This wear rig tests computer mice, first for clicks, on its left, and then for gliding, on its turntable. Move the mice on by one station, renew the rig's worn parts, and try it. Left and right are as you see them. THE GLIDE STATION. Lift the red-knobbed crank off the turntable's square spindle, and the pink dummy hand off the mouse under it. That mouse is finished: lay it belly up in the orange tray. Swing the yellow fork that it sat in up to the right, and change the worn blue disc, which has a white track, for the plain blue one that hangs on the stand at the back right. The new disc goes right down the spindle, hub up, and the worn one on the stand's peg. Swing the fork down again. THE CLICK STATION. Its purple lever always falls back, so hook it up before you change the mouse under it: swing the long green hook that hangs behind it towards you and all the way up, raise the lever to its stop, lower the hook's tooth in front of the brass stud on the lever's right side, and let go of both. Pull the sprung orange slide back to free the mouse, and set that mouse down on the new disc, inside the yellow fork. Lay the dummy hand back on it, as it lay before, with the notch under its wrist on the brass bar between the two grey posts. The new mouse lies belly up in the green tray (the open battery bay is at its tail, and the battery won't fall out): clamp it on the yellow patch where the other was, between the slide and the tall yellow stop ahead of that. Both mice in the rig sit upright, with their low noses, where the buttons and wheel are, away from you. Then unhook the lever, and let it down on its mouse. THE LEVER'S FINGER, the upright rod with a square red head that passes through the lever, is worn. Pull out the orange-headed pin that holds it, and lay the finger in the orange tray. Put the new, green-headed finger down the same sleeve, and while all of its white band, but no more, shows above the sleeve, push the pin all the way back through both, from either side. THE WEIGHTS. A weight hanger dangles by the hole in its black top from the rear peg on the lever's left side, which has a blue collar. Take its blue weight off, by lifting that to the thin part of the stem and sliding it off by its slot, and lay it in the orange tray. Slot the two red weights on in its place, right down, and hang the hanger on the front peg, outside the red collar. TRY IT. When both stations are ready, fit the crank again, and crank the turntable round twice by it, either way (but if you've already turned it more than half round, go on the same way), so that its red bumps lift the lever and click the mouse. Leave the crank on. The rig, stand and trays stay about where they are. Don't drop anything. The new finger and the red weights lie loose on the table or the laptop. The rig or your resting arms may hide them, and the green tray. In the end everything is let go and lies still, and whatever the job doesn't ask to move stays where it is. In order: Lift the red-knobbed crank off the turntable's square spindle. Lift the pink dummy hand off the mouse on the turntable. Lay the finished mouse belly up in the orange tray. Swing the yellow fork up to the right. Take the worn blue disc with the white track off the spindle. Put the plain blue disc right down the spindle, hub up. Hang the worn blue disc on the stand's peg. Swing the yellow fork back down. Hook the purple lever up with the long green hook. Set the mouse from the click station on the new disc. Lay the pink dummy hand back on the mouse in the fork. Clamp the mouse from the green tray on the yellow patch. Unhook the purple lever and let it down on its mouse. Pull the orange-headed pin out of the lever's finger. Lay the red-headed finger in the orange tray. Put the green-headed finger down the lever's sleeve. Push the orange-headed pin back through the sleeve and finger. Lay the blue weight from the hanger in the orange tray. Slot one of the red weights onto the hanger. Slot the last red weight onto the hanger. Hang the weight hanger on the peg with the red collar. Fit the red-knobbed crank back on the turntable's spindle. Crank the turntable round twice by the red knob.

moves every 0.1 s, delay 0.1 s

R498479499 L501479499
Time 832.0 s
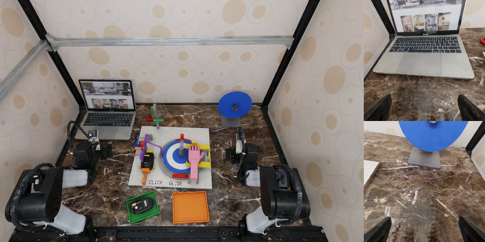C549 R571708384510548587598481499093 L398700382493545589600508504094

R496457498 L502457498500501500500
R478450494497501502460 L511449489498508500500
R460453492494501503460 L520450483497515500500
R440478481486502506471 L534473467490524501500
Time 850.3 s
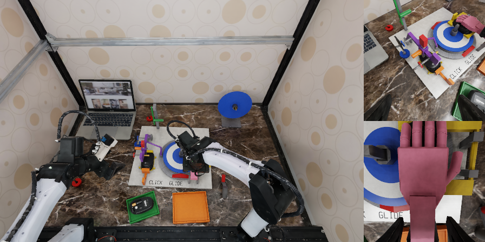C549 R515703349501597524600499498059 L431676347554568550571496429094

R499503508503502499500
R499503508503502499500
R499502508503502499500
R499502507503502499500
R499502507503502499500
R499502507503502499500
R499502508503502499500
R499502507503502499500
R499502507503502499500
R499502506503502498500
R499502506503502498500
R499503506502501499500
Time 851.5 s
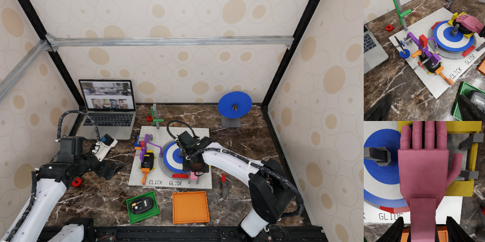C549 R515703349501597525600499497059 L431676347554568550571496429094

R499502505
R499502505
R499502505
R499502505
R499502505
R499502505
R499502505
R500502504
R500501503
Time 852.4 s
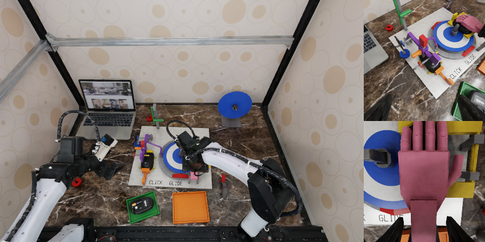C549 R514704350502597525600499497059 L431676347554568550571496429094

R500500502
hold
hold
hold
R501500501501501499460
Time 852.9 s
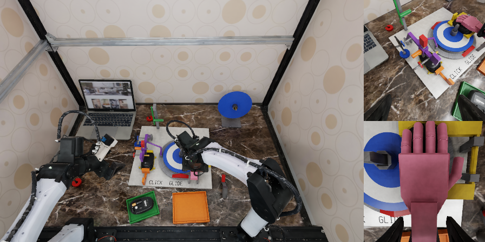C549 R514704350502597526600499497059 L431676347554568550571496429094

R500500501501501499460
R500500500500501500460
R501500500500500499470
R501500500500500499470
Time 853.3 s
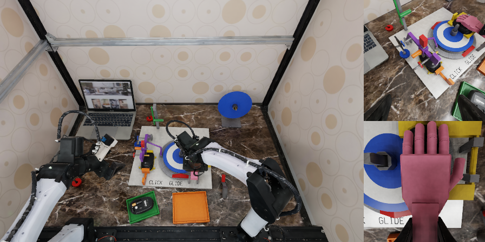C549 R514704351502596527600499496030 L431676347554568550571496429094

R501500500500500499470
R500486501501500500490
R500472501
R501463502502501501490
R503459502
R516470501501501500490
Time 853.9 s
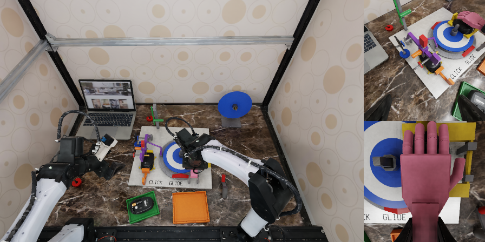C549 R514699351503596526600498496030 L431676347554568550571496429094

R528479501500501499490
R546489507
R558497512
R567505512501497501490
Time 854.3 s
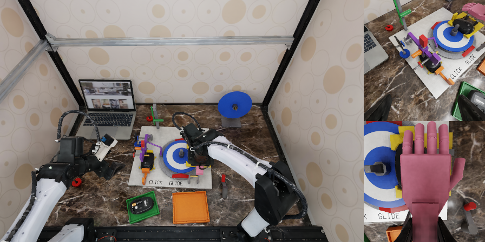C549 R523696353506597525600496492030 L431676347554568550571496429094

R567508512502494503490
R564507511504491504490
R562506509506490504490
R547510507507489504490
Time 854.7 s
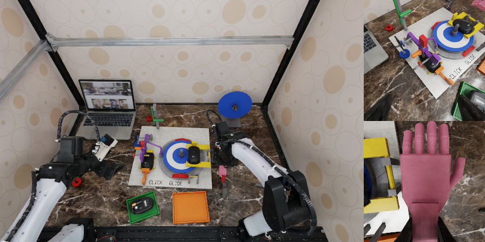C549 R549702354508597521599494487030 L431676347554568550571496429094

R534514507508489504490
R514521508508489504490
R500525511508490504490
R493524513508492504490
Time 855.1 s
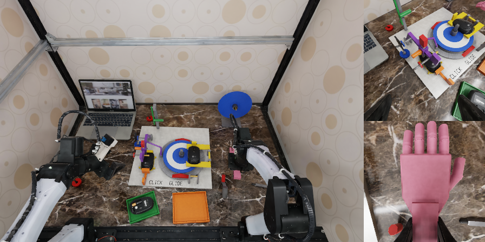C549 R563710353507597522599495490030 L431676347554568550571496429094

R493523515508494504490
R494520515508496504490
R494517514507497504490
R494508514507497504490
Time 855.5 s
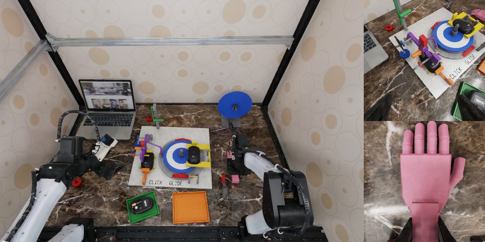C549 R563719353506597524600495494030 L431676347554568550571496429094

R494503510505497504490
R494501505503497503490
R494500503502497503490
R494500502502497503490
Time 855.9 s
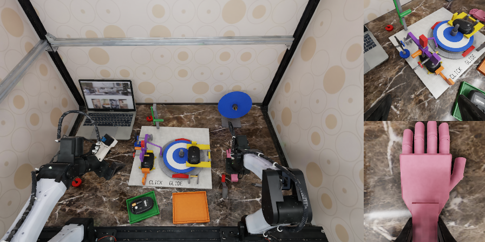C549 R563721356506596527600496494030 L431676347554568550571496429094

R495500502501498503490
R495499502501498503490
R496499502501498503490
R495499502501498503490
R495499502501498503490
R495499501501498504490
R495499501501498504490
R495499502501498503490
R495499502501497503490
R495499502501498503490
R495499501501498503490
R495499501501498503490
R495499501501498503490
R495499502501498503490
R495499502501498504490
R495499502501498504490
R495499501501498503490
R495499502501497503490
R495499501501498503490
R495499501501498503490
R495499502501498503534
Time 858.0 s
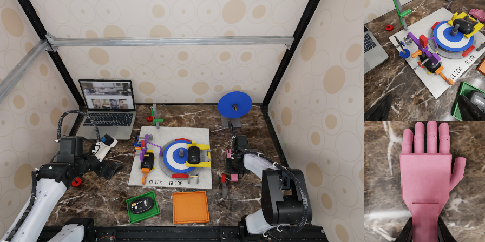C549 R563721356506596528600496494030 L431676347554568550571496429094

R496499501501498503534
R495499501501498503529
R495499502501498503500
R495499502501498504500
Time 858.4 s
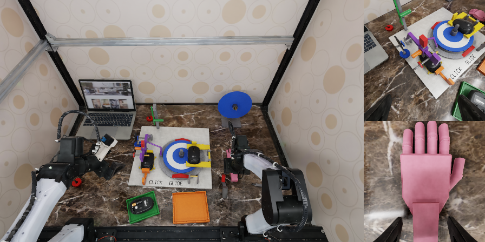C549 R563721356506596528600496494063 L431676347554568550571496429094

R495499501501498504500
R495499501501498503500
R495486500501497503500
R495473498501498503500
R489462499502498503514
R483454503504498503514
R470461506505498503508
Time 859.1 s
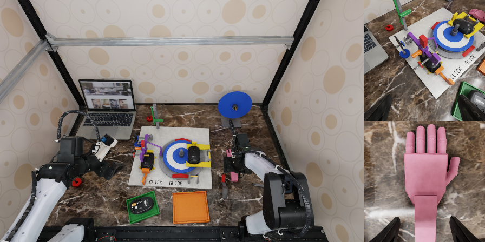C549 R562715356505596528600496495073 L431676347554568550571496429094

R462472505503499503500
R463481505502501503500
R463481508503503502500
R463481512504504502500
